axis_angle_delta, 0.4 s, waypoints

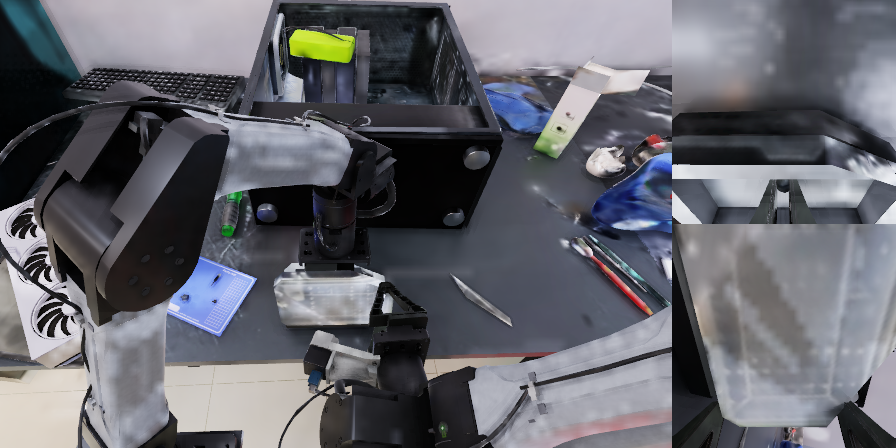R 170 -69 85, 97 7 -24, 24 0 97, 80. L 242 -1 41, -14 1 -99, -1 -100 -1, 10. Camera -67 10 564, 63 -3 -77, -3 -100 1

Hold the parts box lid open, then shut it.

right position: 0.0 0.0 0.0; rotation: 0.50 0.86 0.07 0.1; gripper: 7.0
left position: -0.2 0.0 -0.2; rotation: 0.88 0.48 0.02 0.3; gripper: 0.7
